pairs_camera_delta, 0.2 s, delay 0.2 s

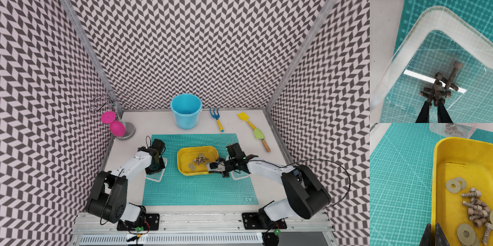R 141 269 833, -78 41 47, -15 -85 50, 7. L -164 270 870, -4 54 84, 93 -28 22, 11. Camera 882, -2 -63 -78

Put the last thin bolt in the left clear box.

R: position x=+1 y=+1 z=+0 rotation rx=-0.1 ry=+0.2 rz=+0.0 grip=+17 | L: position x=+1 y=-13 z=-16 rotation rx=+0.7 ry=+0.2 rz=+0.0 grip=-1
